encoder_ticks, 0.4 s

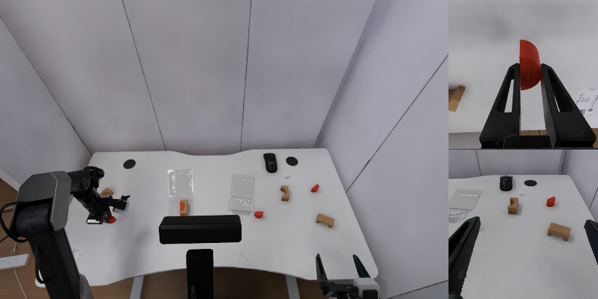R joints -1 0 -2 -1 0 0, 130 -335 241, 100 -2 -9, -2 -100 -2, 92. L joints 13 117 -72 38 -2 104, 323 400 78, 0 0 -100, -100 3 0, 17. Camera -46 -36 891, 66 0 -75, 0 -100 0
2035,2048,2028,2038,2048,2049,92,2193,3383,1231,2479,2025,3234,17

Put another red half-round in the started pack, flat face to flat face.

2035,2048,2028,2038,2048,2049,92,2093,3383,1208,2498,2038,3333,10
